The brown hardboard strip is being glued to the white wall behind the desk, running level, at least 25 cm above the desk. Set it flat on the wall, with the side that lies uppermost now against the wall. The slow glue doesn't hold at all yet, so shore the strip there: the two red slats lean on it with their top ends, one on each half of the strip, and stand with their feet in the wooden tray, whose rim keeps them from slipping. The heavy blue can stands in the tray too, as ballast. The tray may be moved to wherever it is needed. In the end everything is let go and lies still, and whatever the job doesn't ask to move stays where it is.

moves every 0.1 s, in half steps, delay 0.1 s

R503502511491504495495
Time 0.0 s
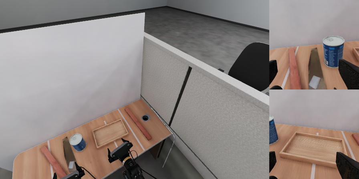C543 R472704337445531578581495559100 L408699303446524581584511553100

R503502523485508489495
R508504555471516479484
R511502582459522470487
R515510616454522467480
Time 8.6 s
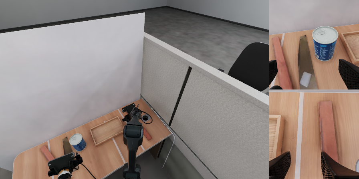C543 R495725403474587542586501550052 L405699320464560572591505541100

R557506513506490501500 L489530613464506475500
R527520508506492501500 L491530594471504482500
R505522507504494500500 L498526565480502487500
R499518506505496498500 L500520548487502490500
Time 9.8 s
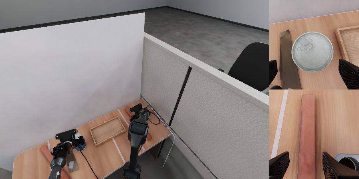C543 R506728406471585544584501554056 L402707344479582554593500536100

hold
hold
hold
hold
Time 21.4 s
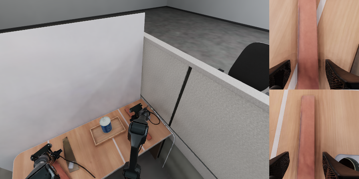C543 R506728406471585544584500554056 L361738325467591527563500578057

L497524501
L497518501
L501514498498498499460
L505514496497498496460
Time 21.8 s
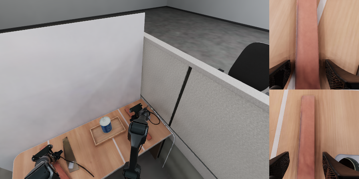C543 R506728406471585544584500554056 L359740325465589528563500578050

L507514495496498495460
L510514494496500495466
L510514494496500495466
L510514494497500494466
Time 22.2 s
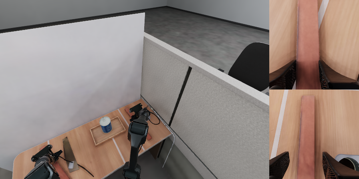C543 R506728406471585544584500554056 L359741325465589528562500578035

L509494496497500494490
L507476495
L507450495
L504424497
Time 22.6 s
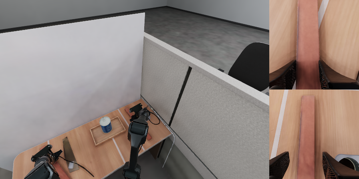C543 R506728406471585544584500554056 L359740325466590527562500578035

L499432502
L492446509503500506490
L489462512505502507490
L489468512505500507490
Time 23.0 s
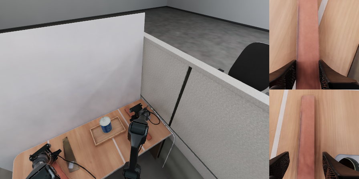C543 R506728406471585544584500554056 L361735323470592524561500579035

L489468512505502507490
L489468512507502508490
L491472511505502507490
L495482509
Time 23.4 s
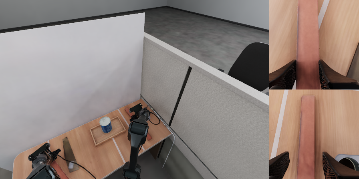C543 R506728406471585544584500554056 L360733324468591525561500579035

L497492505
hold
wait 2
L516488512508504502490
L532478520517506507490
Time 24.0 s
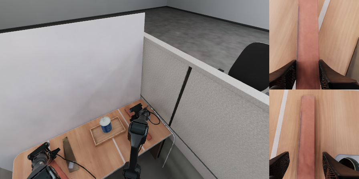C543 R506728406471585544584500554056 L360731325466590526562500579035

L566460542532512513490
L588448561543516517490
L598438575550518521490
L595432581551516524490
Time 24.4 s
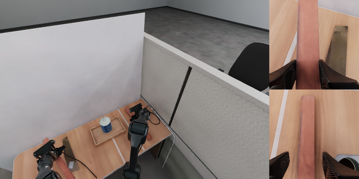C543 R506728406471585544584500554056 L371723332463582544569492572035

L590428585550516526490
L589424587550516526490
L585420586546514528490
L579416583543510529490
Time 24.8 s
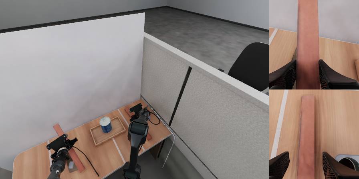C543 R506728406471585544584500554056 L388711348461560569579484559035

L576414581539506529490
L573414578537504528490
L573416582533500528490
L574420585530498528490
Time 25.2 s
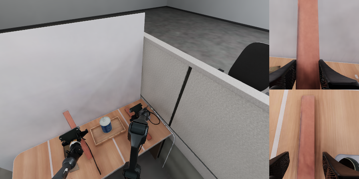C543 R506728406471585544584500554056 L404697362460537584586484548035

L576432589526494528490
L577444591523492529490
L572472593516488529490
L566496592511486529490
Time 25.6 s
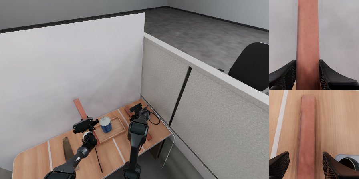C543 R506728406471585544584500554056 L419685379457518588589490545035

L538534558499488518490
L514562524492490507490
L497560501488492498490
L491544495487494495490
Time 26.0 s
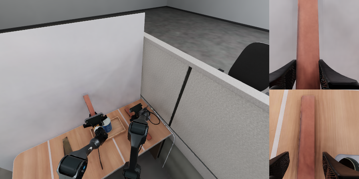C543 R506728406471585544584500554056 L427690388453514587588499548035

L492530493490496494490
L496526495490498497490
L497518496492498498490
L497516496494498499490
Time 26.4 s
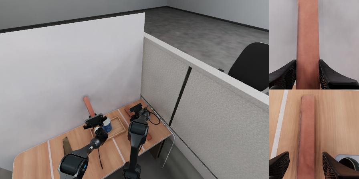C543 R506728406471585544584500554056 L426694388451518585587498550035

L499516497494500499490
L499516497
L499516497
L499514497
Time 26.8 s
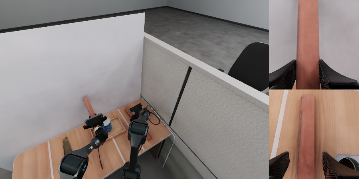C543 R506728406471585544584500554056 L426694388451519585586499550035

L499512497
L499512497
L498510499
L498508499
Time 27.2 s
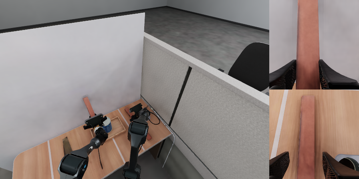C543 R506728406471585544584500554056 L426694388451520585586498550035

L498508499
L499506497
L499506497
L498506499
L498506499
L498506499
L501504498
L501504498
L498504499
L500504500
L501504498
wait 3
L500504500500500500522
L500504500500500500522
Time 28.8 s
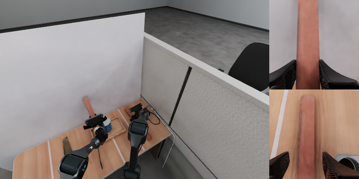C543 R506728406471585544584500554056 L426695388451521585586499550037

L500502500500500500518
L502486505
L501480507
L499480506
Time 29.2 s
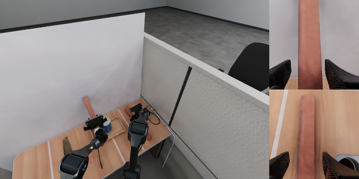C543 R506728406471585544584500554056 L426698387451523584587501550056

L499482506
L511472485
L522464464
L499452440504496489500
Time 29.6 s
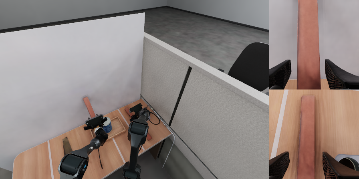C543 R506728406471585544584500554056 L427696386452522585587499550056

L468450422504494477500
L416462425505490462500
L380476435507488451500
L363488437508486445500
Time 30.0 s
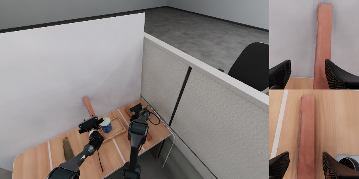C543 R506728406471585544584500554056 L421686376452525584584486552056

L365492434512486442500
L374490427513486443500
L379490421513484443500
L386490413515482444500
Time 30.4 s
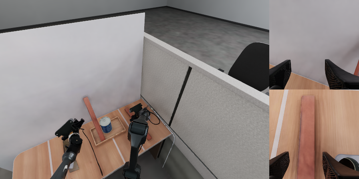C543 R506728406471585544584500554056 L396683365452534581568456559056

L392488407517480445500
L398488399517478445500
L405484396516478447500
L410480390519476446500
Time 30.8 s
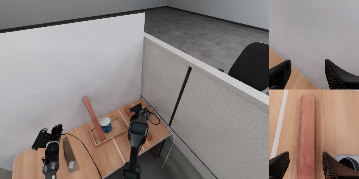C543 R506728406471585544584500554056 L375681349452541577542433562056

L414476388519476449500
L429476398518478455500
L442478410518482460500
L462486433513486468500
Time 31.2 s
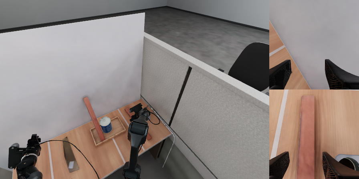C543 R506728406471585544584500554056 L359677330451546574512420558056

L475496451507492474500
L483502470505494482500
L490502481503498486500
L494504490502500492500
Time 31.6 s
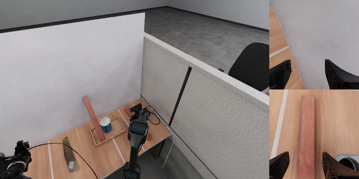C543 R506728406471585544584500554056 L354675321452548573498416554056

L498502495
hold
hold
hold
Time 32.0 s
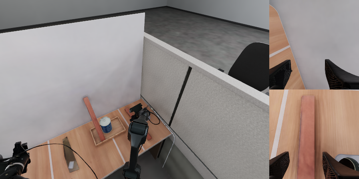C543 R506728406471585544584500554056 L354675320453549573497416554056

hold
hold
hold
hold
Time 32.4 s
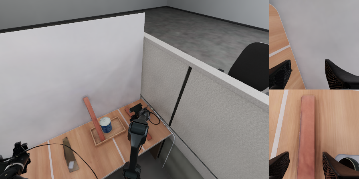C543 R506728406471585544584500554056 L354675320454549574496416554056

hold
R500518500
R497536501
R497554501500498500500
R497566501
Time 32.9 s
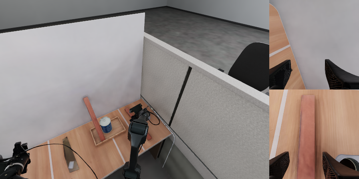C543 R506730406471585545584500554056 L354675320454550574496416554056

R500560500
R500548500
R500536500
R500530500
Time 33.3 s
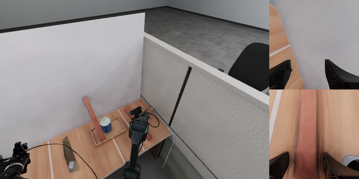C543 R505738406471585545584500555056 L354675320454549574496416554056

R501522498498498499460
R501516498497498501460
R501512498497498501460
R501512498497498501467
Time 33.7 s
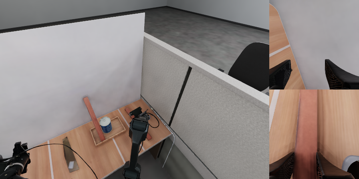C543 R505740406471584545584500555035 L354675320454549574496416554056

R503512499498500499466
R503512499498500499466
R500494500
R498474499
R497448501
R497422501
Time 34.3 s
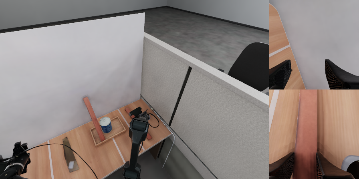C543 R506739406471585544584500555035 L354675320454549574496416554056

R496430503
R497448505
R495470504
R496478503
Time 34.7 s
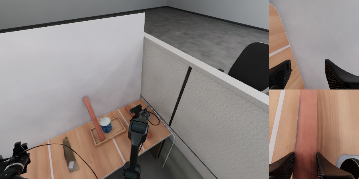C543 R506732406471586543584501555035 L354675320454549574496416554056

R497478505
R497478505
R497480505
R498486503
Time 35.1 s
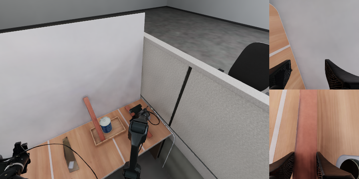C543 R505731406471585543583501555035 L354675320454549574496416554056

R499494502
hold
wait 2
R485482498507506495490
R470464497512512491490
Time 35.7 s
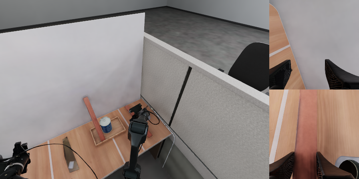C543 R505729406471585544583500555035 L354675320454549574496416554056

R444442485527524485490
R431428475541534484490
R428422473555534492490
R432418478566528500490
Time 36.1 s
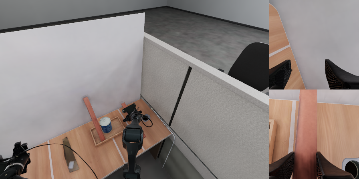C543 R494720403483579559589486544035 L354675320454549574496416554056

R457428490558520503490
R464438498548510513490
R477458503532502513490
R452442503542494519490
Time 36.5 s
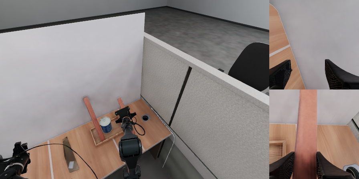C543 R485709400489560579593477530035 L354675320454549574496416554056

R424420501552484529490
R409398502562480537490
R400392506560472545490
R394396505557466546490
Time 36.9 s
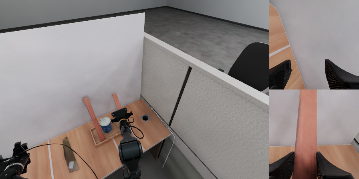C543 R474699400476535590593483532035 L354675320454549574496416554056

R394426514546462549490
R397458520534460549490
R431508516515472531490
R464540507503484515490
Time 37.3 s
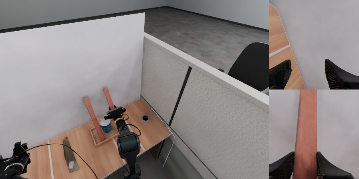C543 R458689403454506589589497546035 L354675320454549574496416554056

R487544499495492502490
R497538496490496497490
R501526494491498495490
R503524495491500495490
